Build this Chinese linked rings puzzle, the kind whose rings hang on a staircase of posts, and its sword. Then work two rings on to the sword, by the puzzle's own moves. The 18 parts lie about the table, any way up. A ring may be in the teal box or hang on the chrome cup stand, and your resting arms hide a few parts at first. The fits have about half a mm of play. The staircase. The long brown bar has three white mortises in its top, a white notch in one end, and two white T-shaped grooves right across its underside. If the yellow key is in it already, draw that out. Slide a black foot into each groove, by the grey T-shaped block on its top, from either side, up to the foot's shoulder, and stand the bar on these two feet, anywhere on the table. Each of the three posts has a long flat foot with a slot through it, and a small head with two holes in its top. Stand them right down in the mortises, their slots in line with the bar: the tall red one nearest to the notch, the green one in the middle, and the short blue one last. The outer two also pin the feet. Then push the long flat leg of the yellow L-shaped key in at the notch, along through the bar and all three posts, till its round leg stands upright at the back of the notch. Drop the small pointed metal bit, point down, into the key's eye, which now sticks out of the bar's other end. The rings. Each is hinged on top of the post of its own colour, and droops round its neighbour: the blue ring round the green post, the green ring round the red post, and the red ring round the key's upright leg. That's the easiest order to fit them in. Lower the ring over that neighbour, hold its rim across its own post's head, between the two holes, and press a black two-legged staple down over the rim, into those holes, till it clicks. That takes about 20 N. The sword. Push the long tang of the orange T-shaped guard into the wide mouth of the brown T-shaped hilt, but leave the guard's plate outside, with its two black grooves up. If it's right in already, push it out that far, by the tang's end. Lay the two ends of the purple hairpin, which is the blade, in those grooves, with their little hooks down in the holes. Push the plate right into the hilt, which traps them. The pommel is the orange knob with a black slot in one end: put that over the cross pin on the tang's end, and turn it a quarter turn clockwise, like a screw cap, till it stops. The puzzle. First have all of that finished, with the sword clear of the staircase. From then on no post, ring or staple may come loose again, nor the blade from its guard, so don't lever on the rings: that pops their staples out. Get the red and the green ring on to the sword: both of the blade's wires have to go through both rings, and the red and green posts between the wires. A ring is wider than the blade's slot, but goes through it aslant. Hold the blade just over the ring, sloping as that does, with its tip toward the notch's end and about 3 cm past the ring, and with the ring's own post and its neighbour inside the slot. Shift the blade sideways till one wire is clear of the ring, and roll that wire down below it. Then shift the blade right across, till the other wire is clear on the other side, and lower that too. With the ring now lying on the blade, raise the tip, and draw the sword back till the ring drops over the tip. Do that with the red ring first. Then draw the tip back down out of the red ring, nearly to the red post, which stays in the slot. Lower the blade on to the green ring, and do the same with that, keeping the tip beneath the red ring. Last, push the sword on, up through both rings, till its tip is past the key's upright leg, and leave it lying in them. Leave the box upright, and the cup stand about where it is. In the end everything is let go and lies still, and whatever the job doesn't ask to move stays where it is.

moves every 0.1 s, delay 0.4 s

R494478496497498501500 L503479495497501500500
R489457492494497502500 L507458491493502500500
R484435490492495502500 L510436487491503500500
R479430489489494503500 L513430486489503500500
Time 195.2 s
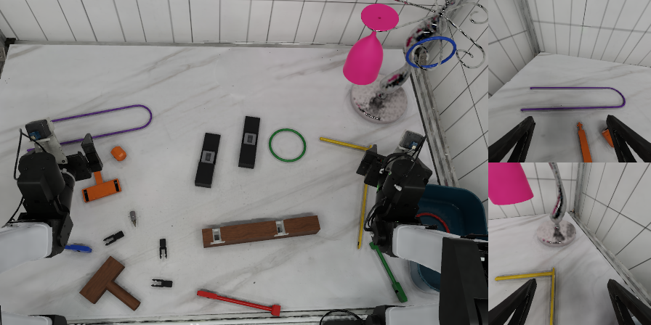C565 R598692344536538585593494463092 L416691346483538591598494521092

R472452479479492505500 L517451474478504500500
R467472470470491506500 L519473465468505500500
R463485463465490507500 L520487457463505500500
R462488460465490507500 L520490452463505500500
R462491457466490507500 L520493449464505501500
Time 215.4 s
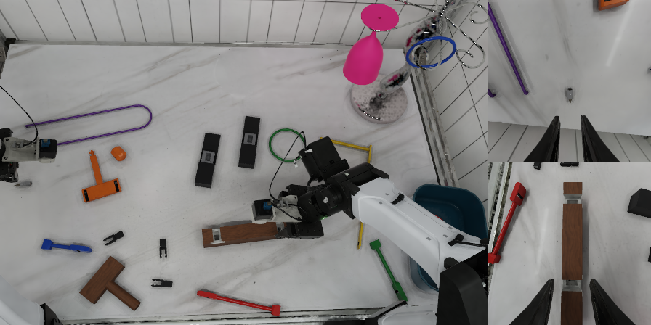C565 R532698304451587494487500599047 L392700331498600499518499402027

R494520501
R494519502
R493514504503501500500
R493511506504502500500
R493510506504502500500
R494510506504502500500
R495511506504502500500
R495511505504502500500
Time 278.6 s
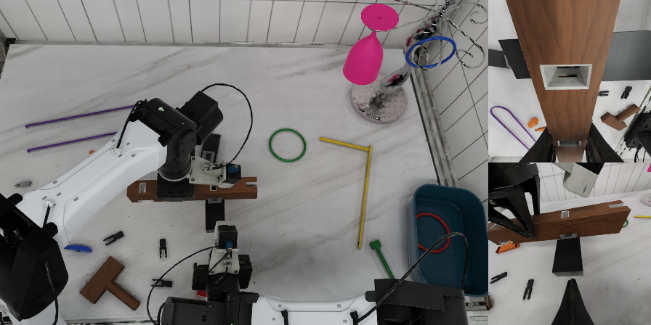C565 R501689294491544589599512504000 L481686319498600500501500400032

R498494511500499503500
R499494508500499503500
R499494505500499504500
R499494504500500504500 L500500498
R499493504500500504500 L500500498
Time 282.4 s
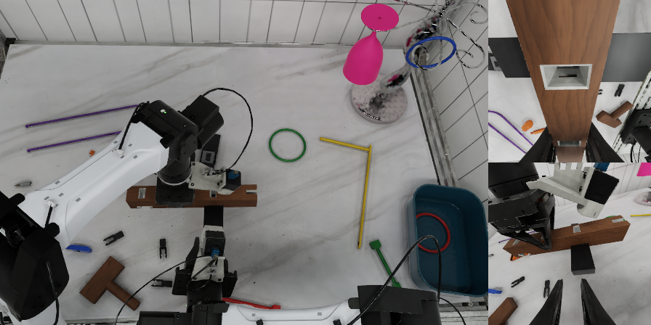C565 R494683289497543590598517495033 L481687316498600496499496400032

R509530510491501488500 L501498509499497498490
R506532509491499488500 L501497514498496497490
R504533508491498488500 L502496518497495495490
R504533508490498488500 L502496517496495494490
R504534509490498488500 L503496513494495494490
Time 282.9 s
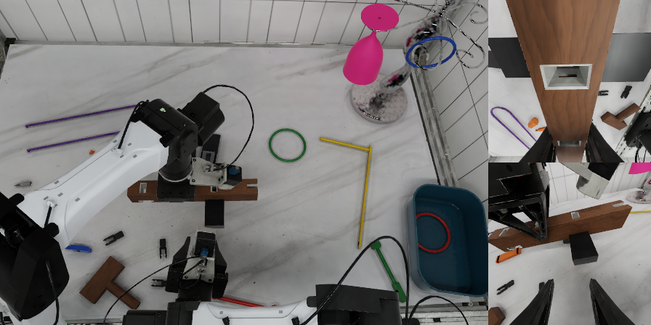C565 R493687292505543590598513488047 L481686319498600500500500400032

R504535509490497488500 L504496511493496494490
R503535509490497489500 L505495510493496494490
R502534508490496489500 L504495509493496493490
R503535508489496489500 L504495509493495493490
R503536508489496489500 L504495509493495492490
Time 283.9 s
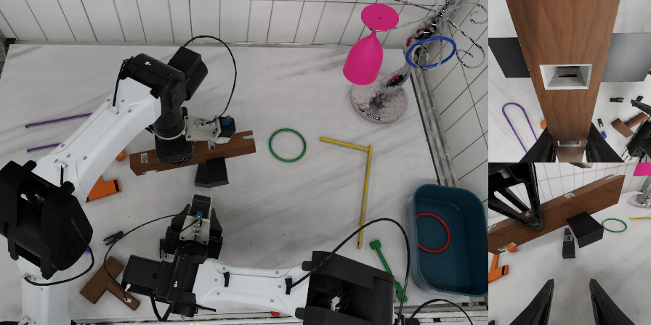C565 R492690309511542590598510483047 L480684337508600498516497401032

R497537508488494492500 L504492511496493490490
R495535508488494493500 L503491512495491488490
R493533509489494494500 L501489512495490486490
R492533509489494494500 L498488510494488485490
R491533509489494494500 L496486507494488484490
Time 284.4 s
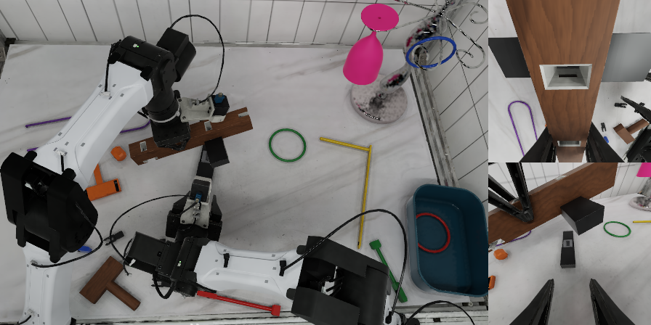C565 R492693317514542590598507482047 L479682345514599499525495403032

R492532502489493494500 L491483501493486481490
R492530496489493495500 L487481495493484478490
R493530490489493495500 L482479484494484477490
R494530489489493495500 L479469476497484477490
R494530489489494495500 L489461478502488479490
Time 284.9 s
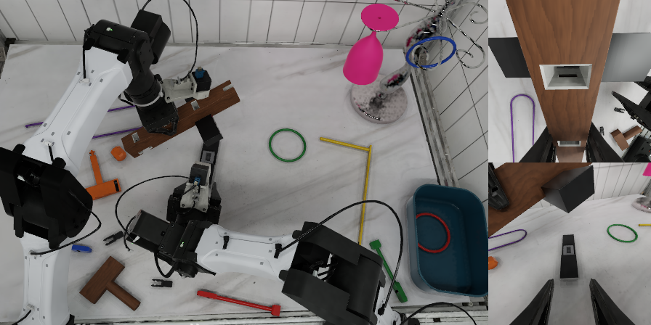C565 R492695325515543589598505480047 L473679352525597499540489409032

R494530489489494495500 L494457478505490478490
R496527489490495496500 L494462476505491478490
R498519492492496497500 L494471474503493480490
R498510493495497499500 L490473472502493481490
R499506495497498499500 L488473472503492481490
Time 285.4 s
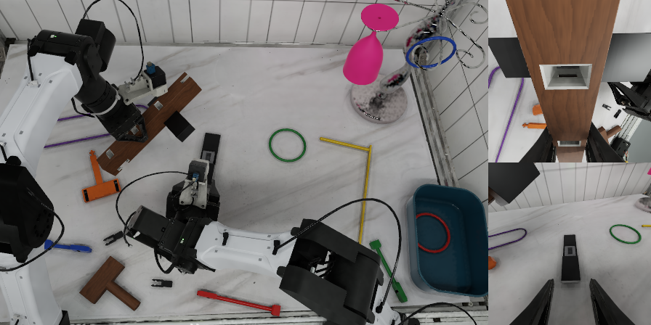C565 R491697326515544588598504482047 L458679346538592498558474423032

R500503496 L492474473503494481490
R501502497 L490475470503495483490
R502501499 L490476470504497484490
R502500500 L494480471504500486490
L499489480504507494490
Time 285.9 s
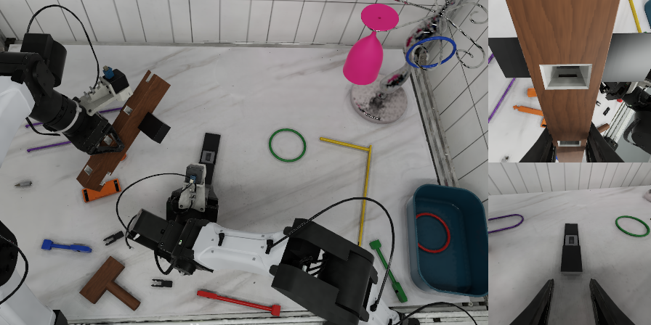C565 R490702324513550585599500485047 L448674336549587504566466433032

L505497488504514501490
L505506493505519507490
L501511496504521512490
L497515499503521515490
L494517500503521517490
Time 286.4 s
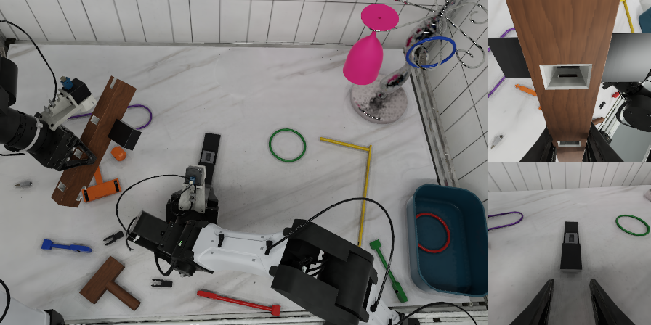C565 R490702323513551585599499486047 L438671328551585509570465438032

L493518499502521518490
L492518499502521518490
L496512500502516512490
L496512501502514511490
L496511501501513510490
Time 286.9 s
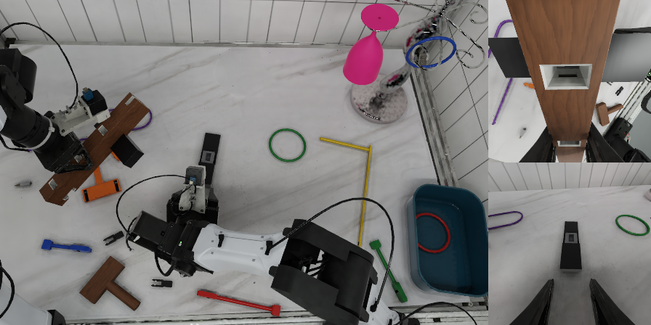C565 R490702323513551585599499486047 L436677328534594502560480423032

L497513500500514510490
L499512498499512507490
L500511497499510506490
L500511496500510507490
L500512495500510508490
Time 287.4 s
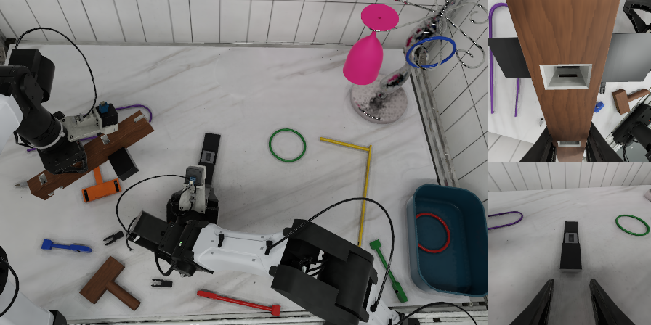C565 R490702323513551585599499486047 L432681329515599499550492414032

L500514494500510508490
L499512494500509507490
L499508495500507505490
L501504495500506503490
L503502495499504501490
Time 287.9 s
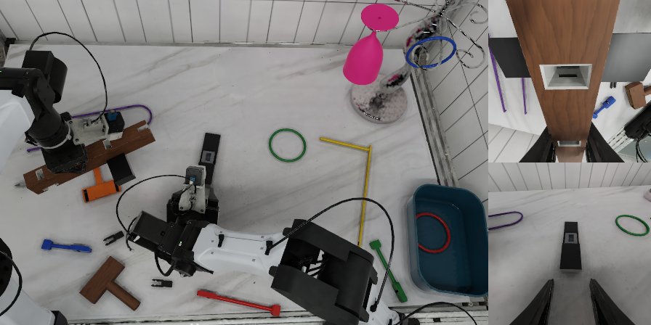C565 R490702323513551585599499486047 L430684331504600499542498409032

L504502493499504500490
L505502493498504500490
L505502493498504500490
L504502493499503499490
L502501494
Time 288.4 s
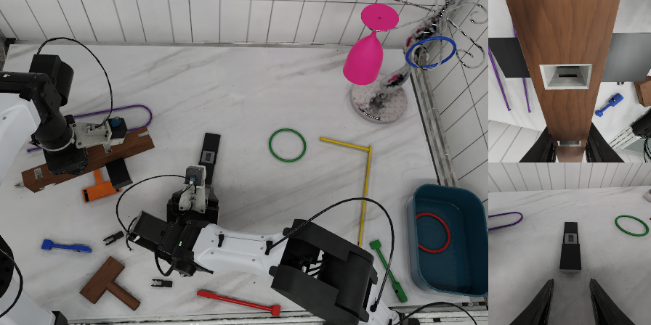C565 R490702323513551585599499486047 L428686331498600500539501408032

L501499496
L501496499
L501495500
L501495500
L501497500
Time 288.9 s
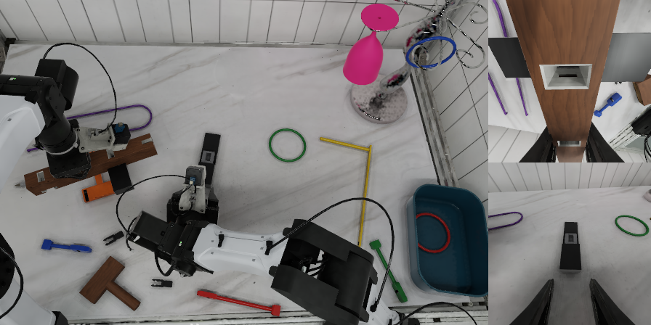C565 R490702323513551585599499486047 L430688329498600498535499406032

hold
hold
hold
hold
hold
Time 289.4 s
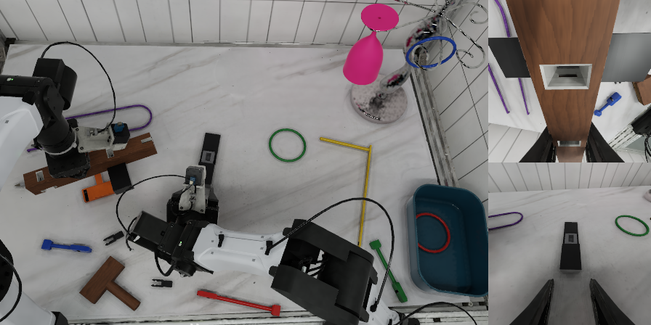C565 R490702323513551585599499486047 L430686329498600499535500406032

R501507506
R502513511
R501514510
R502517512
R501519511500499500500
R501520509
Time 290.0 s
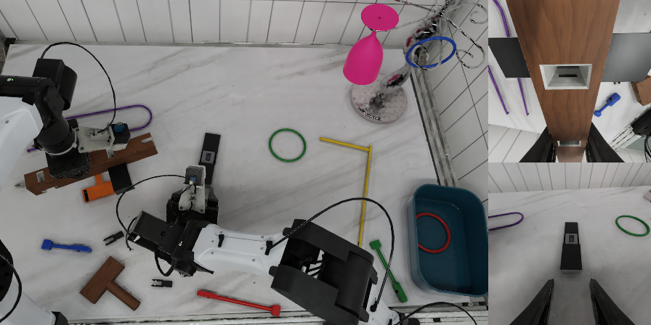C565 R490702324513550586599499486047 L430686329499600499535500406032

R500519508
R498515507
R498512507
R499511508
R500512509498499501500
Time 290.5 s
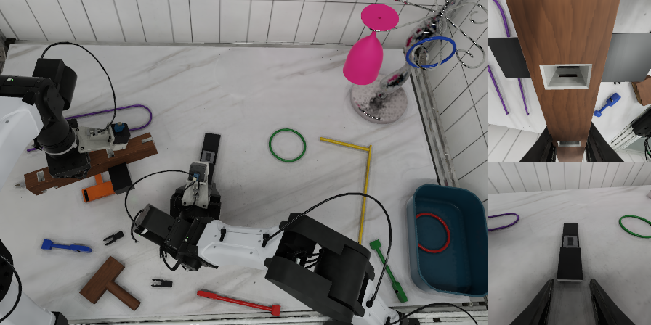C565 R491706328513549586599500486047 L430686329499600499535500406032

R500513508
R499514505
R498513502497498501500
R497513500497498501500
R498513499497498501500
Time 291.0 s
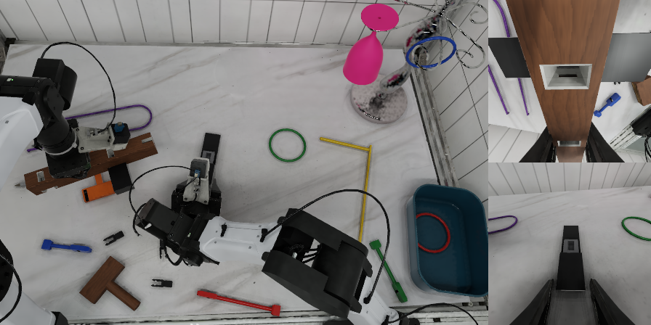C565 R492707331513547587599501485047 L430686329499600499535500406032

R498512500497499500500
R498512499497499500500
R498510500
R498505500
R498500501
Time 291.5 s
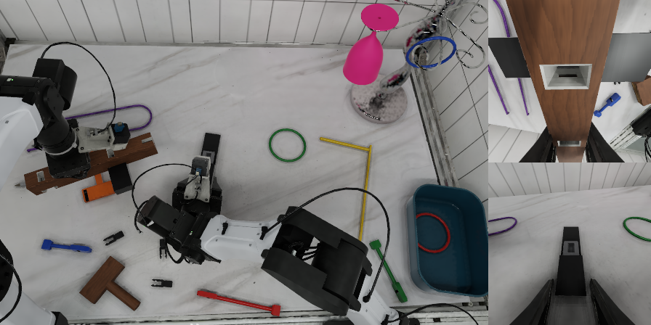C565 R492707332512547587599502485047 L430686329499600499535500406032

R498498501
R498498501
R498498501
R499498501
hold
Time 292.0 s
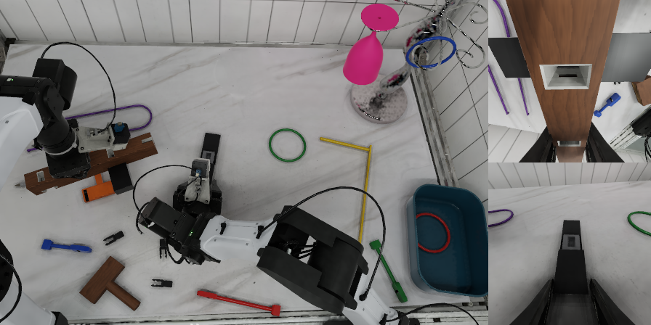C565 R492710331511550586599501486047 L430686329499600499535500406032

hold
hold
R500502500
R500505500500500499500
R501508500
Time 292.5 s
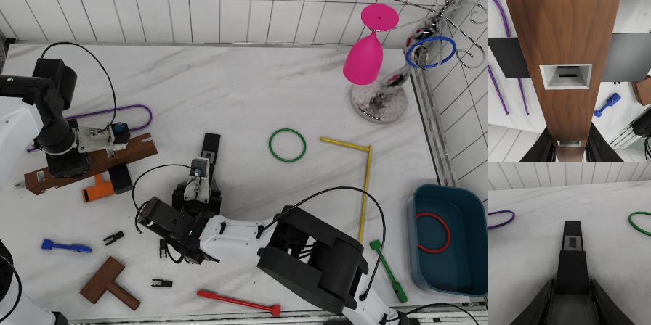C565 R491710332511550586599501486047 L430686329499600499535500406032

R501509500499500498500
R500505501
R500502501
hold
hold
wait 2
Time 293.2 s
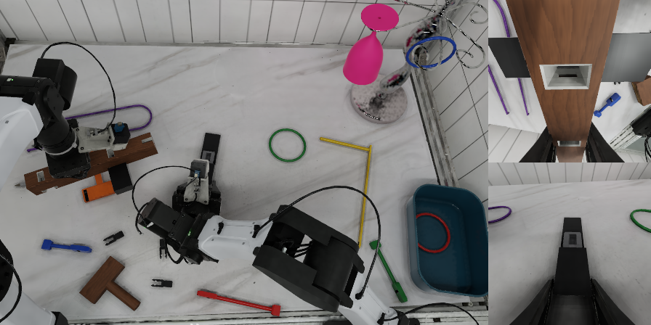C565 R491712332512550586599500486047 L430686329499600499535500406032

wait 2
R500501499500500499478
R500501499500500499478
R500501500500500500487
R500501500500500499488
R500501499500500499488
R500501500500500500488
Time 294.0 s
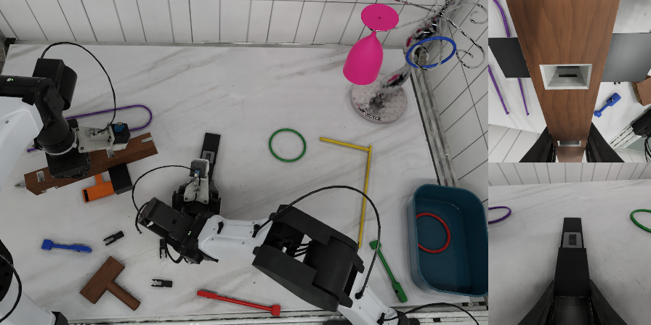C565 R491712332512550586599500486038 L430686329499600499535500406032

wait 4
R500486499
R500471499
R500470499
R498464487500495501490
R494457476501490502490
R493456476503490504490
R487457469504487505490 L513500497496499500490
R484463465504485506490 L527500493493497499490
R486468460504484506490 L538500490490496498490
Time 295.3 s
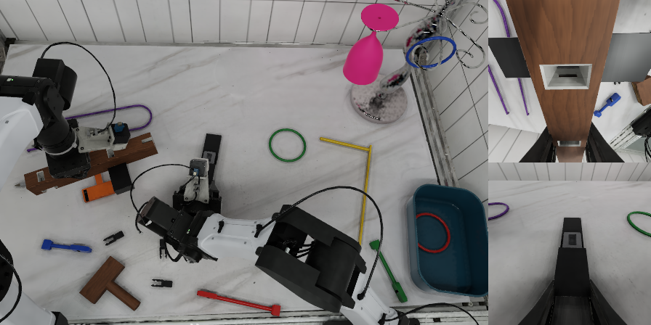C565 R492711330513552584599495488038 L430686329499600499535500406032

R483467458504483507490 L543499489491494498490
R481464459504483509490 L543498488493492499490
R481463461504483510490 L541498486495491500490
R481464460504483510490 L541498486495491500490
R482465460504483509490 L541498488496491500490
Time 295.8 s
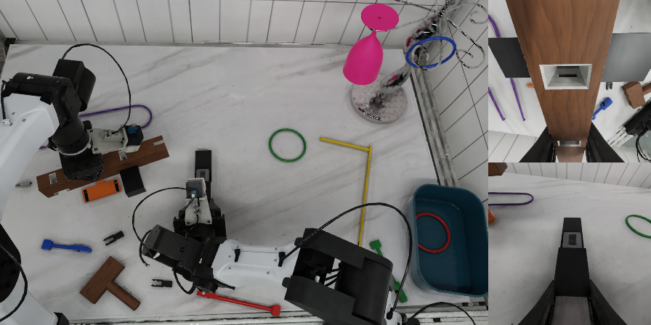C565 R492706316499554584599492507038 L438687328499600495535495406032

R482467459503483509490 L540498489497491501490
R483467458503483509490 L540499490498490501490
R483467459502483510490 L540498489498490502490
R484468462502484510490 L537499491498491502490
R486470473502489510490 L527499494499492502490
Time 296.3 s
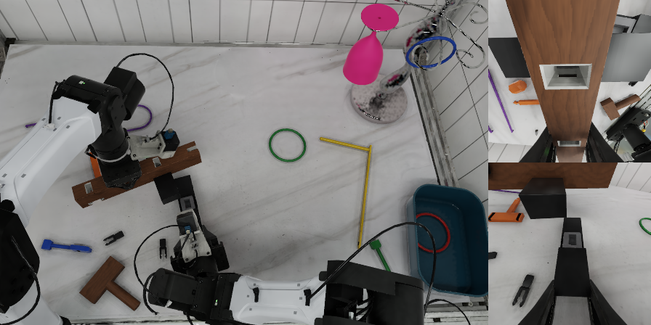C565 R488702298479554581595492530038 L455687324500600491539492408032

R486471488502493510490 L522499495500492503490
R487472500501497510490 L518498496502493503490
R488472505501498509490 L517498498503494504490
R487471505501498510490 L516499499504495504490
R486470506502499511490 L513499502504495504490
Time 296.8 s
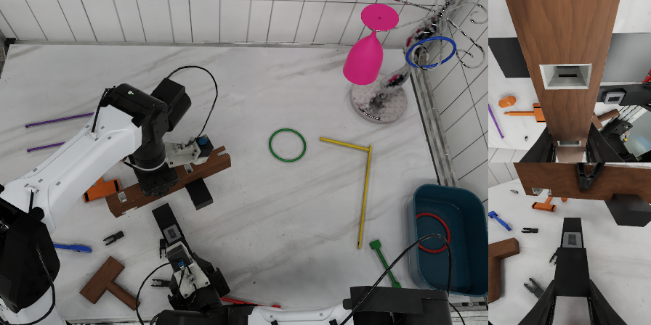C565 R485699284463554575587493548038 L470687320499600491544492410032

R485468506502499512490 L510499504504495504490
R484468506502499512490 L508499506504496504490
R484468506502500512490 L508499506505497504490
R484468506502500512490 L508499505505497504490
R485469505502500512490 L508498505504497503490
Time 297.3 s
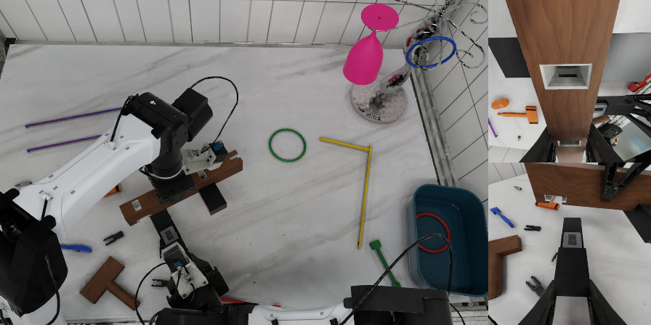C565 R484699284461556574585491551038 L477687317498600492548494412032

R487471504502500511490 L505498507504498503490
R488472503502500511490 L503498508503498502490
R488472503502500511490 L500499507503498503490
R488472503501500511490 L500499507503498502490
R488472503501500511490 L500499507503499502490
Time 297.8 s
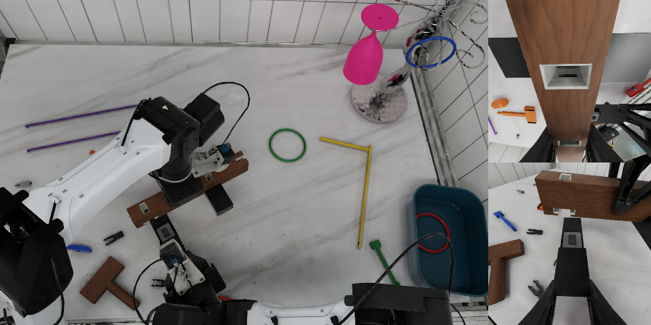C565 R483698285460555573585492552038 L480687316496600494550497413032

R489473503501500511490 L500499507503499502490
R492478502501500509490 L501499506502499502490
R496487501501500505490 L501499504
R499496500
hold
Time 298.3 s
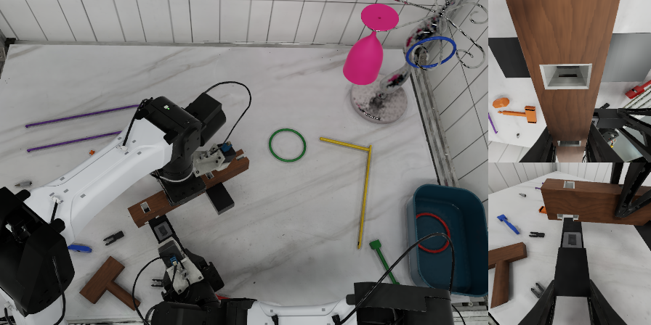C565 R481695285458554573585495552038 L480687317495600495550498414032

hold
hold
R501500502501501501490
R502501504502502501490
R501501504502502501490
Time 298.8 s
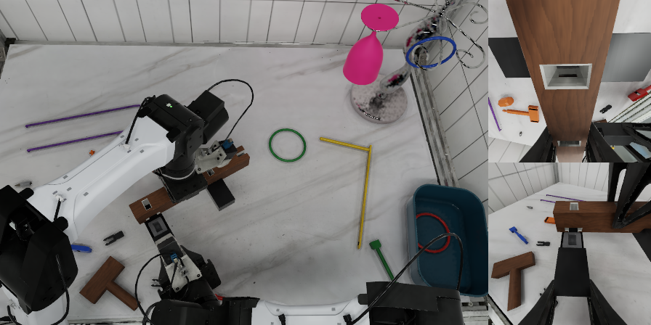C565 R480691286455551573585500552038 L480686318494600497551500414032

R502501504502502501490
R502501504502502501490
R502501504502503501490
R502501504502503501490
R502501504502503501490
R502501504502502501490
R502501503502502501490
R502501503501502501490
R502501503
R502501503
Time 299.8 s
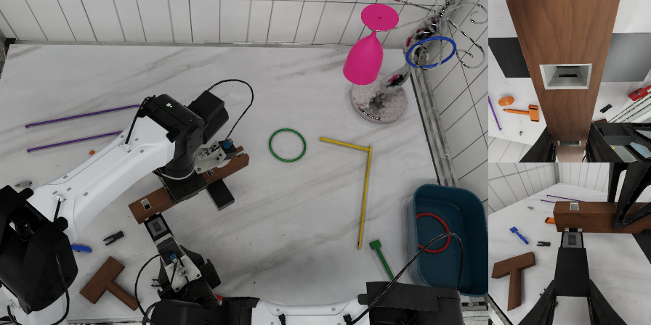C565 R480691286455550574585499553038 L480686318493600496551500414032

R502500502
R502500502
R502501501
R502501501
hold
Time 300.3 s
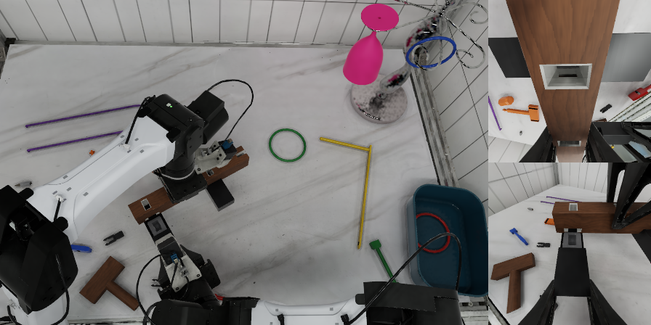C565 R479691286455549574585500552038 L480686318493600496551500414032

hold
hold
hold
L501501499
L503501498500501500490
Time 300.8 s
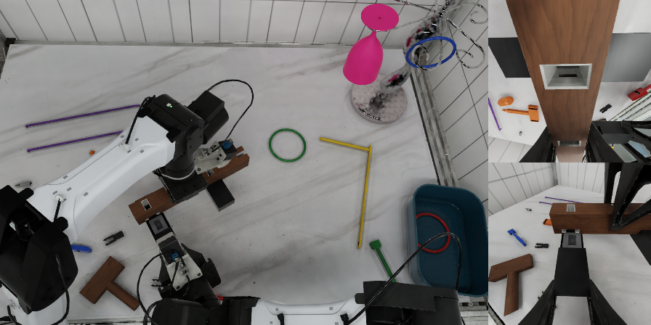C565 R480691287455549575586500551038 L480686318494600496551500414032

L504501497
L504501496500502500490
L504501496
L504501497500502500490
R499500498 L504501496
R499500498 L505500495500502500490
R499500498 L506501494
R499500498 L507501494499503499490
R499500498 L507501494
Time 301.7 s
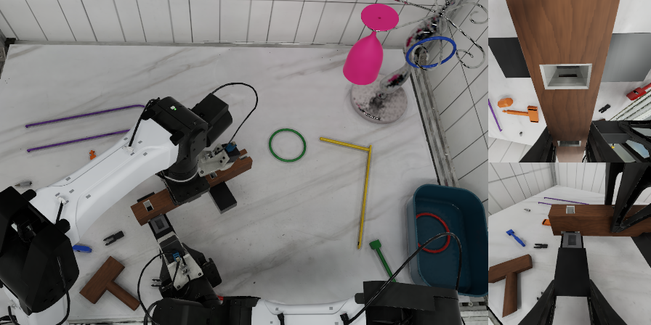C565 R480691287456549575586500551038 L481686317493600497550500413032

R498500498 L506501494
R498500498 L506500494
R498499498 L506500494
R498499499 L505500495
R498499499 L505500495
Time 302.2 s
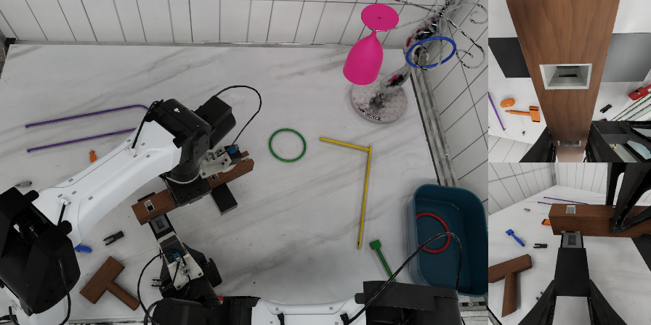C565 R480691287456549576586499550038 L482686317492600498548502412032

R498499499 L504500495
R498499498 L504500495
R498499499 L501500497
R498499499 L496500503
R498499499 L496500504
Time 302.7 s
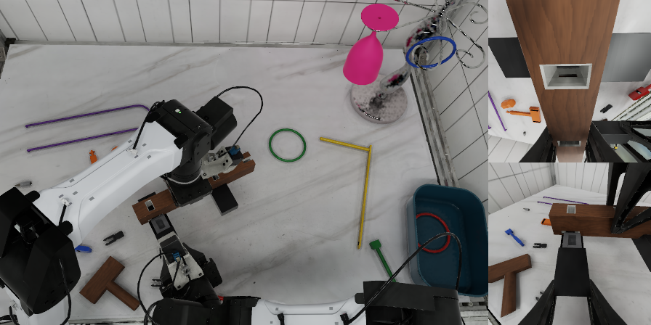C565 R481691287456549575586499550038 L483687317492600498547502411032

R498499499 L496500504
R497499500499500501490 L497500503
R497499501498500503490 L498500502
R496499502499500502490 L498500502
R496499503 L498500502
R496499504500501499490 L498499502
R495499504501501498490 L498499502
R495499505501502497490 L498499502
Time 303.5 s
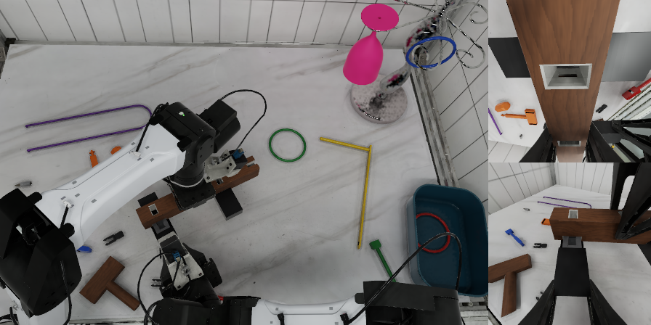C565 R481691287456549575586500550038 L484687315494600496546499411032

R496500506501502497490 L499499502
R497500507501502498490
R497500507500502500490
R497500507500503501490
R497501508499503502490
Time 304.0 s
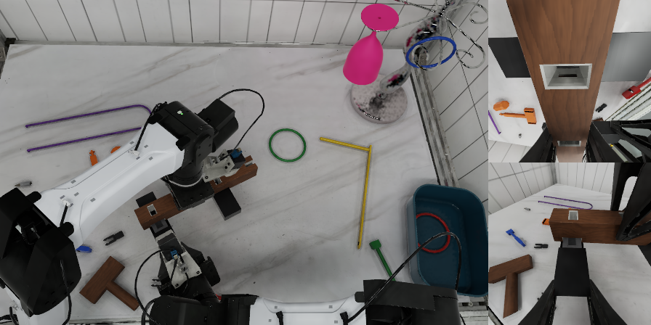C565 R480691287456550575586500551038 L483687315493600495547498412032

R497501508500503501490
R497501509500503500490 L502499499
R497501510501504498490 L502499499
R497501511502504497490 L502499499
R497501511502504496490 L502499498
